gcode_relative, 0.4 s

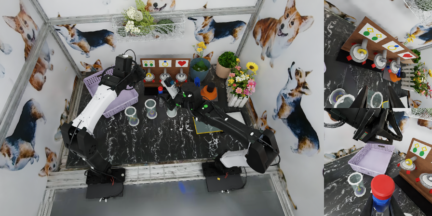R 305 -14 292, 59 75 -31, 79 -62 0, 20. L 427 78 314, 72 -41 -56, 7 -76 65, 28. Camera -197 1 977, 52 -1 -85, -6 -100 -2

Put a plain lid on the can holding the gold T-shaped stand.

T1 G91 G1 X31.7 Y-98.6 Z-26.5 A-0.1 B-0.2 C-22.8 S0.0
T2 G91 G1 X25.1 Y-78.0 Z-49.6 A22.0 B-7.2 C-4.9 S48.2
